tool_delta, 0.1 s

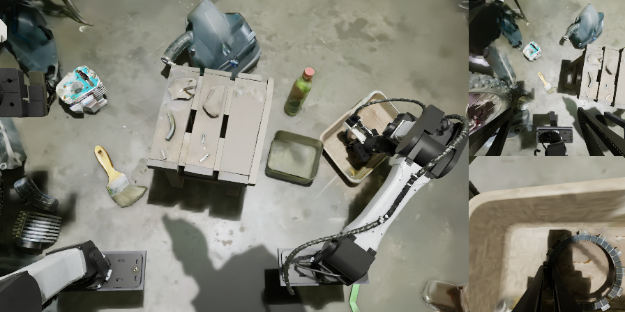R 473 990 398, -27 91 32, 76 0 65, 15. L -314 463 260, -2 88 48, 100 0 3, 93. Camera 1020, 6 94 33, 100 -7 0

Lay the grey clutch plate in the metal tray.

R500500500500500500518 L500500500
